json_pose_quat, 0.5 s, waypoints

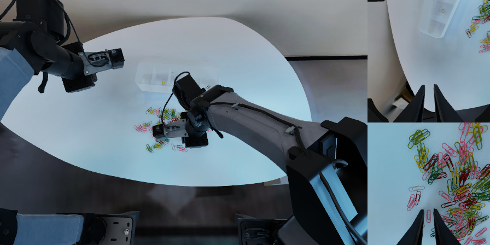R 267 5 14, -5 25 -97, 99 17 0, 20. L 395 264 166, 41 1 -91, -87 -29 -40, 19. Camera 94 3 612, 35 2 -94, 3 -100 -1
{"right": {"position": [0.267, 0.005, 0.014], "rotation": [0.098, -0.638, -0.759, -0.081], "gripper": 0.020}, "left": {"position": [0.395, 0.264, 0.166], "rotation": [0.130, -0.786, 0.582, -0.165], "gripper": 0.019}}

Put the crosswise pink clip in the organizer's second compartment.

{"right": {"position": [0.268, 0.005, 0.013], "rotation": [0.099, -0.640, -0.758, -0.080], "gripper": 0.000}, "left": {"position": [0.398, 0.263, 0.167], "rotation": [0.133, -0.784, 0.582, -0.170], "gripper": 0.020}}
